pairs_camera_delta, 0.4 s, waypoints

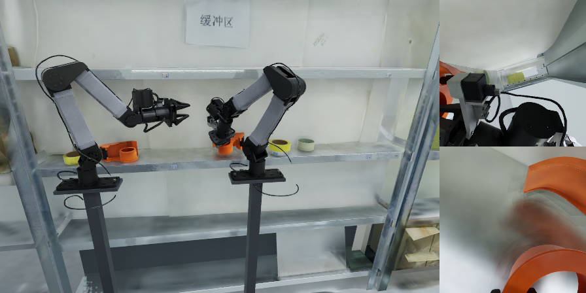R -4 -9 1143, -16 54 83, 86 -34 38, 19. L -142 -153 1037, 83 -20 53, 16 -82 -56, 45. Camera 435, 0 -94 -33

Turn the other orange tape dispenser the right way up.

R: position x=-25 y=-57 z=-31 rotation rx=+1.4 ry=-7.2 rz=+19.4 grip=-19 | L: grip=+1
